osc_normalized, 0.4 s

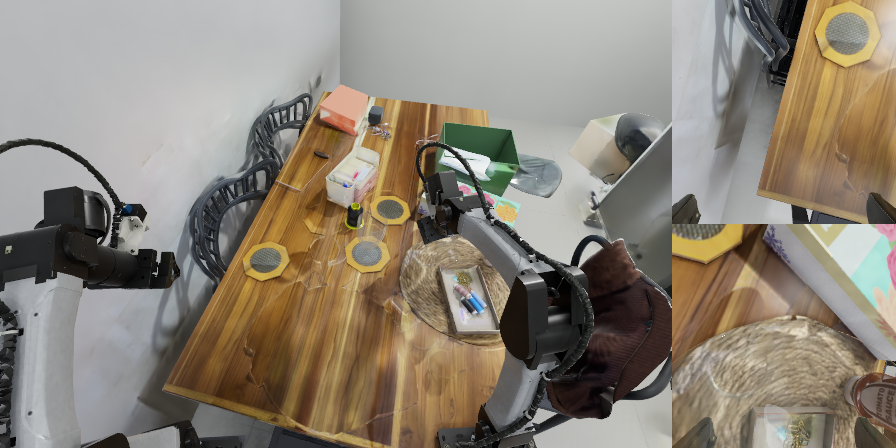R 476 -300 158, 50 -27 -82, 9 -93 36, 80. L 274 353 303, 44 -1 -90, -2 -100 0, 93. Camera -58 12 825, 64 -3 -76, -4 -100 0

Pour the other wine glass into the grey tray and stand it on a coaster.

[0.268, 0.135, 0.096, 0.176, -0.302, 0.096, 0.17, 0.000, 0.000, 0.000, 0.000, 0.000, 0.000, -1.00]
